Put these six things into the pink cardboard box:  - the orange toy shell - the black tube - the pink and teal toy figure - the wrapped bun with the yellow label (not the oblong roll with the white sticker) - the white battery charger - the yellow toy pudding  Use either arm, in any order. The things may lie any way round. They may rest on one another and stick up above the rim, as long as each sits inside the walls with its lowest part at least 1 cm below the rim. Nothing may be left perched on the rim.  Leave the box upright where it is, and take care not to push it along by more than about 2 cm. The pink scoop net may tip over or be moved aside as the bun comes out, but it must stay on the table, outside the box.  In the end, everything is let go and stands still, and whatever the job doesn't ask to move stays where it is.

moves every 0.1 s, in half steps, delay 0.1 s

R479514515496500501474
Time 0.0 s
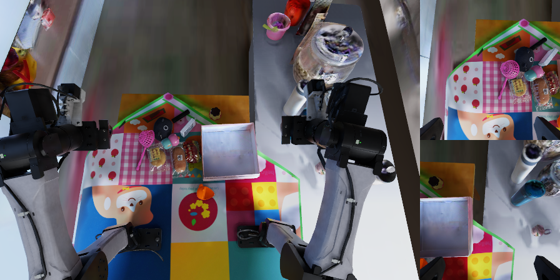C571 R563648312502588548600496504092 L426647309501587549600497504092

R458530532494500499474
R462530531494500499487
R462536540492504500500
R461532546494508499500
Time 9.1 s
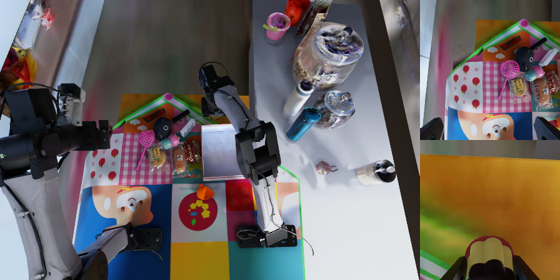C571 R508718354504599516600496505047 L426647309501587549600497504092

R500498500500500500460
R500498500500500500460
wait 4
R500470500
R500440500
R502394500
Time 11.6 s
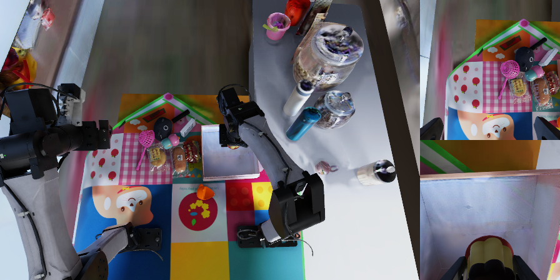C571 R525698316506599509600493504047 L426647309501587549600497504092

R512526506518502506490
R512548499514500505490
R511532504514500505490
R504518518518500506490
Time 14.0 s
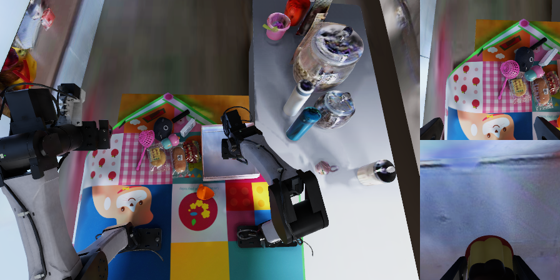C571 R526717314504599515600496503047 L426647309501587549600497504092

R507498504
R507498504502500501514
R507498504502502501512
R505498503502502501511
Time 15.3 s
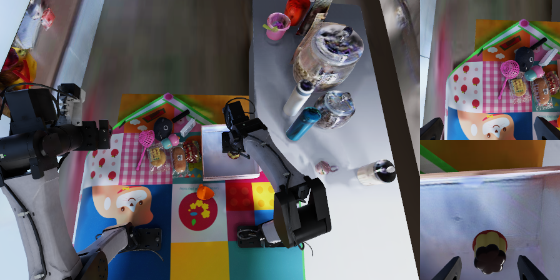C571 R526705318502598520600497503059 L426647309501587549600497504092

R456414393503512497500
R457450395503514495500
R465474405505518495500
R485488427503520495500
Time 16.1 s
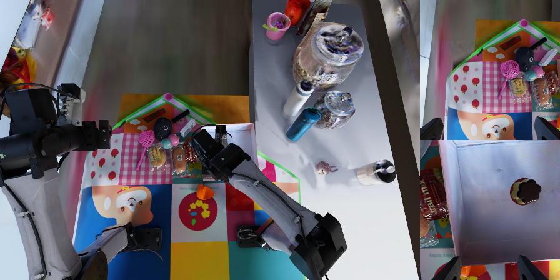C571 R509694296503596527600497500059 L426647309501587549600497504092

R488492441510520498500
R488498439512522497500
R480502433514520497500
R487500445512518497500
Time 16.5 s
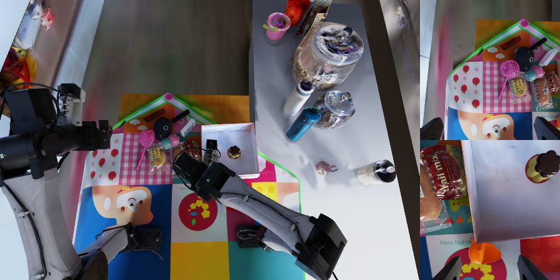C571 R502695285504595530600497497059 L426647309501587549600497504092

R503512469509520496500
R513524485509518494500
R512532489507514494500
R504528491507510496500
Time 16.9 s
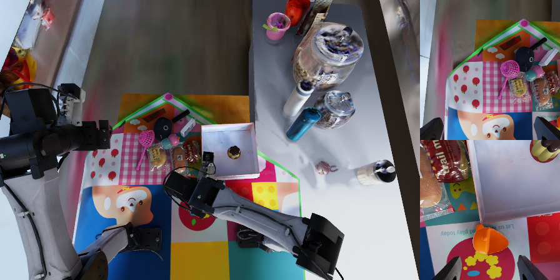C571 R500699279507595532600495491059 L426647309501587549600497504092

R497518497508508500500
R496512499509506502500
R496510499508506500500
R498510499508506500500
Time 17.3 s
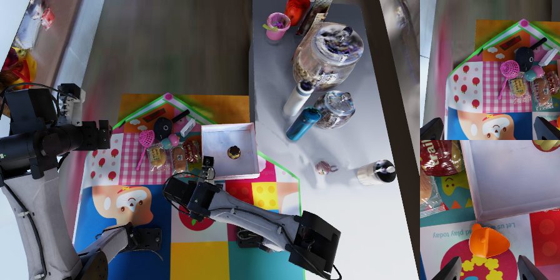C571 R500703277508594532599495489059 L426647309501587549600497504092

R498510499508506498500
R500510498508504498500
R500504500508504498500
R502500500508504498500
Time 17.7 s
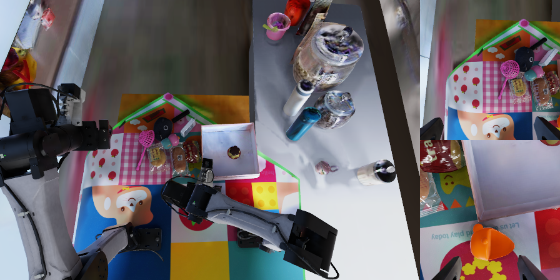C571 R499706277508594533599495488059 L426647309501587549600497504092

R502496501506504499500
R504494501506504499500
R507494503505502497500
R507494503505502497500
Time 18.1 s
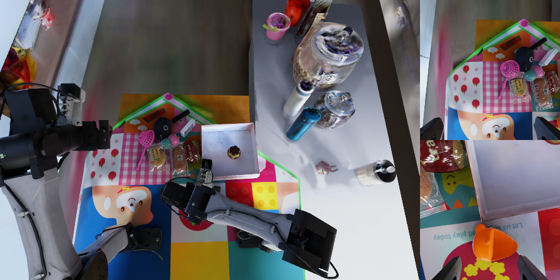C571 R498706277508594534599496488059 L426647309501587549600497504092

R508494500505502497500
R508494500505502497500
R508494500505502497500
R506494501505502497500
R506494501505502497500
R506494501
R506494501
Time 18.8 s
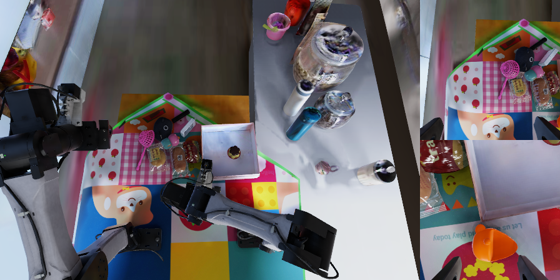C571 R498706277508593535599496488059 L426647309501587549600497504092

R506494501
R506494501
R506494501
R506496501
R506496499
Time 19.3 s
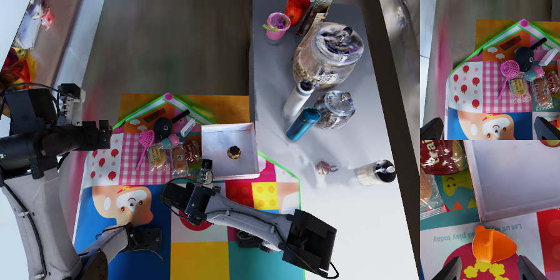C571 R499706277508593536599496487059 L426647309501587549600497504092

R506496499
R506496499
R506498499
R505498497
R505498497
R505498497
R506498499
R506498499
R508516498500502498519
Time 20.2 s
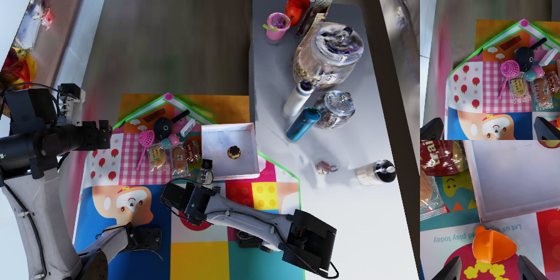C571 R499706277508593536599496487059 L426647309501587549600497504092

R511534495500504498519
R509546496500506498510
R500546500500506502500
R491538504501506506500
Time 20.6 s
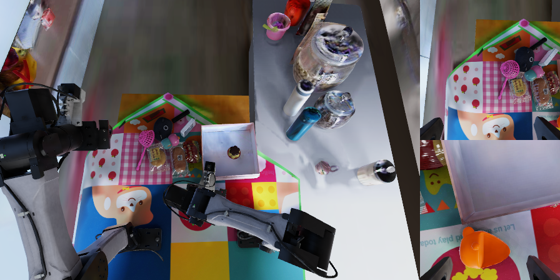C571 R502711276512593535599493485077 L426647309501587549600497504092

R487524505502504508500
R487518505501502506500
R487518505
R493522504
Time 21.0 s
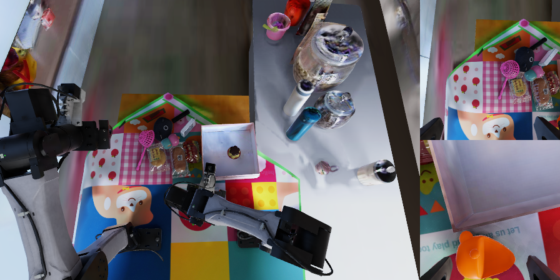C571 R501715276511593535598494484077 L426647309501587549600497504092

R495524503
R495522503
R493522504
R493516504
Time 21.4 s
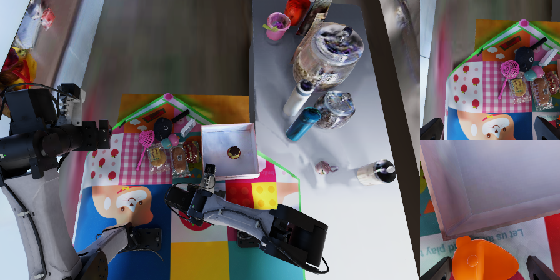C571 R501718276512593535598494484077 L426647309501587549600497504092

R493510504
R493504504
R495504503
R497504503
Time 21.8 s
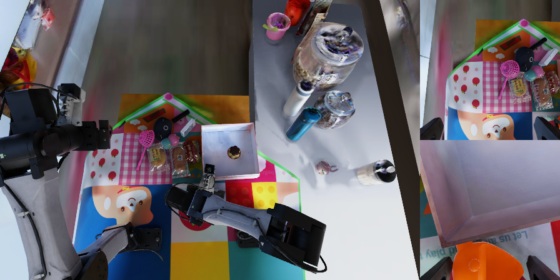C571 R500719276511593536598495483077 L426647309501587549600497504092

R498504500
hold
hold
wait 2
R500502500500500500460
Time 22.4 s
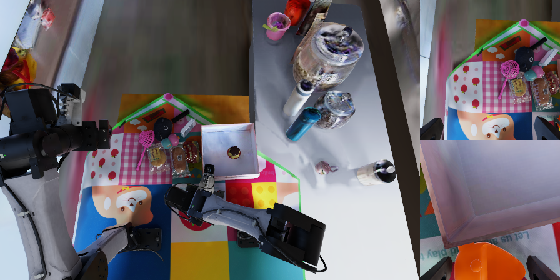C571 R500719277511593536599495483077 L426647309501587549600497504092

R500502500500500500460
R500502500500500500460
R500500500500500500460
R500500500500500500460
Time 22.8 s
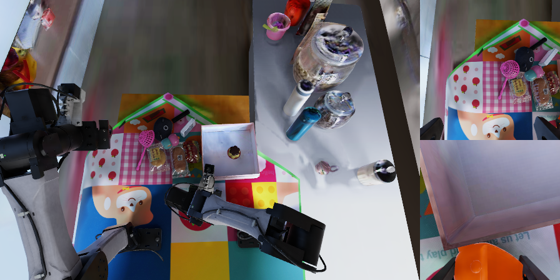C571 R500719277511593536599495483060 L426647309501587549600497504092

R500502500500500500460
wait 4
R500472498
R501444496
R498402492
R496362491
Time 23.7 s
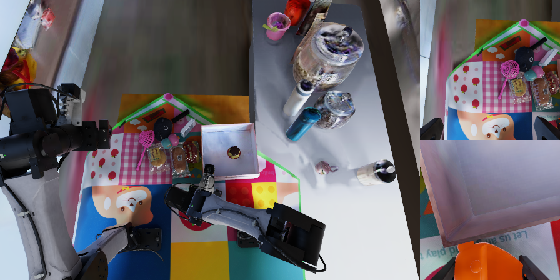C571 R500718276511593535598494483060 L426647309501587549600497504092

R502356491500488502490
R518372490499476496490
R535402500498462490490
R534418515497452488490
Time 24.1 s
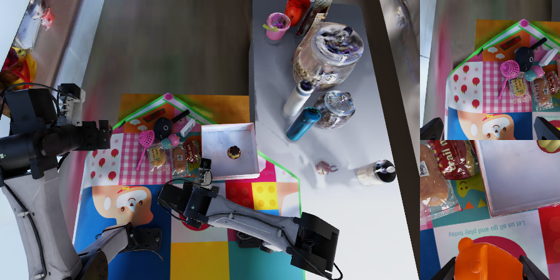C571 R497699277505592538599500488060 L426647309501587549600497504092

R531436536496446491490
R526450551497442495490
R519466555495436497490
R507472556495432503490
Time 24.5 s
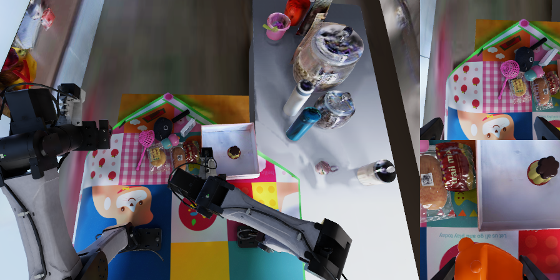C571 R503693284504592538599493507060 L426647309501587549600497504092

R497478556496430507490
R491480560498428511490
R486480561501426512490
R484480563501426514490
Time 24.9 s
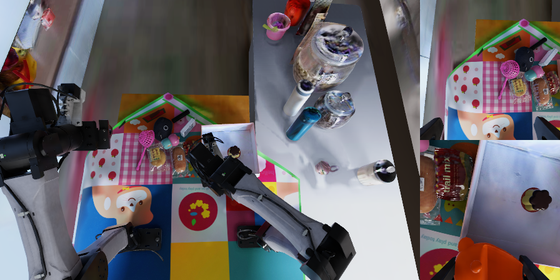C571 R508693294498594534594490532060 L426647309501587549600497504092

R481482566501426514490
R478484571502426516490
R472482574506426517490
R470484575508428519490
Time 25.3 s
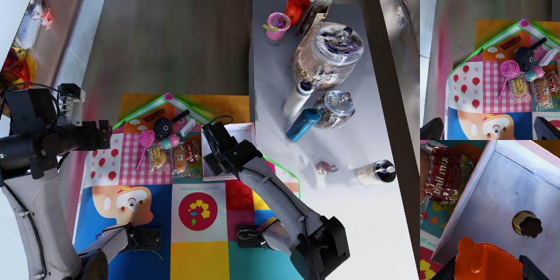C571 R513695304491596527582492556060 L426647309501587549600497504092

R471496568509428521490
R472508564509430521490
R471526550509440521490
R467536543511452520490
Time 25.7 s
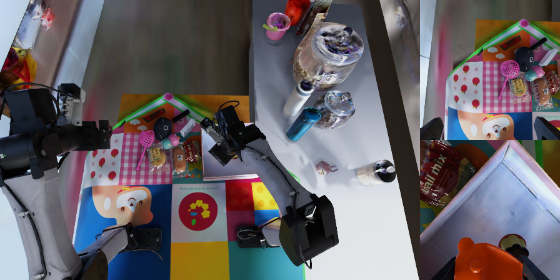C571 R514701312483596520564495577060 L426647309501587549600497504092

R465532535513464520490
R471536523510476518490
R473532517508484519490
R475526516508488519490
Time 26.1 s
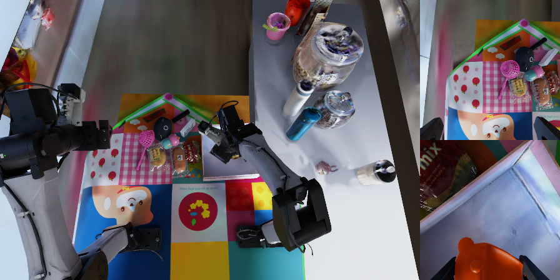C571 R513710315479596519553495585060 L426647309501587549600497504092

R475518518508490519490
R475512518506492517490
R475506516506492517490
R477504514506494517490
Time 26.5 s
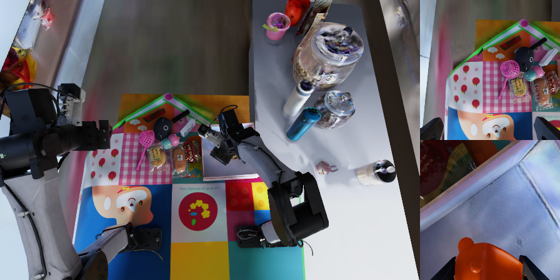C571 R513716316478596520551494586060 L426647309501587549600497504092

R478504509504494516490
R478506509504494516490
R478506511504494516490
R479500509502494516490
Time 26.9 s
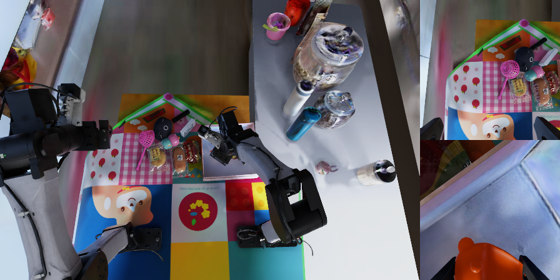C571 R513718316477595521551494586060 L426647309501587549600497504092

R479496507502494516490
R481496505501494514490
R482496504501492514490
R482496504501492514490
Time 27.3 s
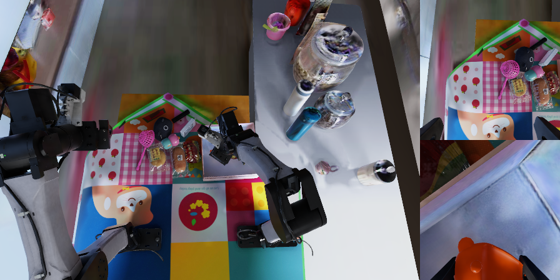C571 R512718317477595521551493586060 L426647309501587549600497504092

R482496504499494515490
R482496504499494515490
R482496502499494513490
R482496504501494512490
R482496504501494512490
R482496504501494512490
R482496504501494512490
R482496504501494512490
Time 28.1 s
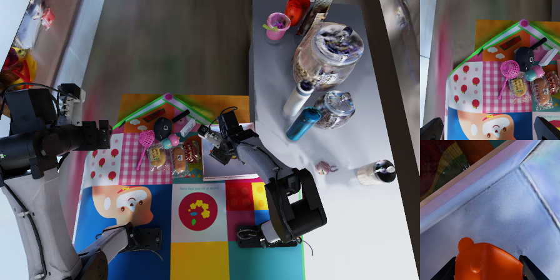C571 R512718317476595521551493586060 L426647309501587549600497504092

R484496502499494513490
R488496501498496511490
R492496500499496506490
R494496499
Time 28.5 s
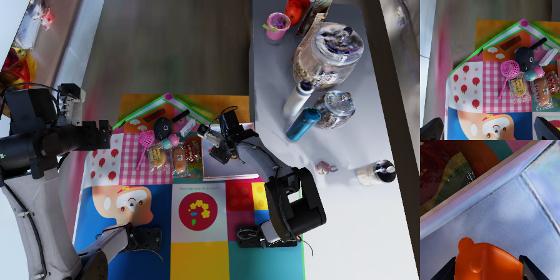C571 R511718317472594521550495587060 L426647309501587549600497504092

R496496499
R496496499
R496496499
R496498499
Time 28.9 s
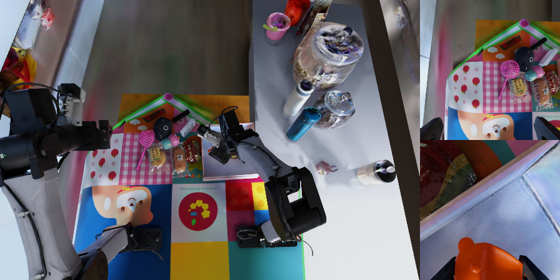C571 R510718317471594521549496587060 L426647309501587549600497504092

hold
hold
hold
R500498500500500500514 L500500500500500500460
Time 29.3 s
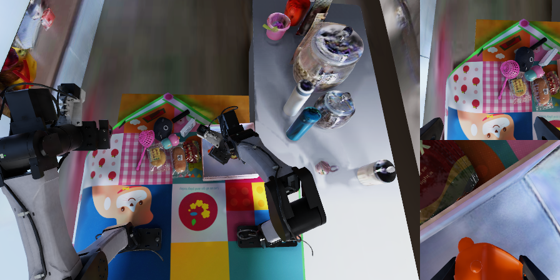C571 R510718317471593520549496587060 L426647309501587549600497504092

R500498500500500500512 L500500500500500500460
R500498500500500500510 L500500500500500500471
L500500500500500500490
L500500500500500500495
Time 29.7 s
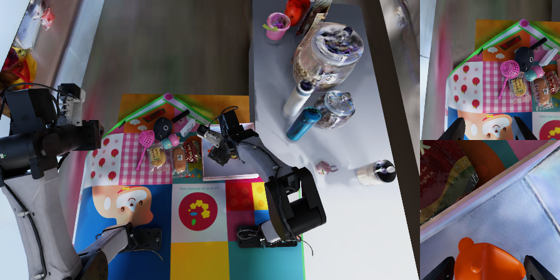C571 R510718317471593520549496587071 L426647309501587549600497504046

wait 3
R500468500
R500438500
R500434502
R500410502502502501500 L514510507496504501500
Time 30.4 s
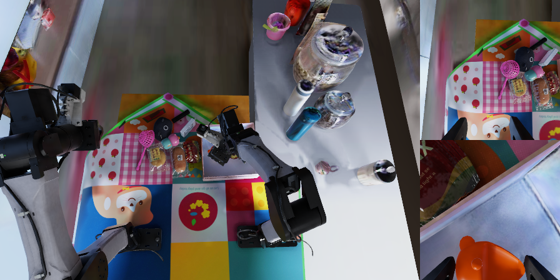C571 R510717317471594520549497587071 L426647309501587549600497504044

R503398497 L528520514492510500500
R506386492500504502500 L538528520490512500500
R508404492 L527528518490508500500
R519410485498516500500 L533536525486510501500
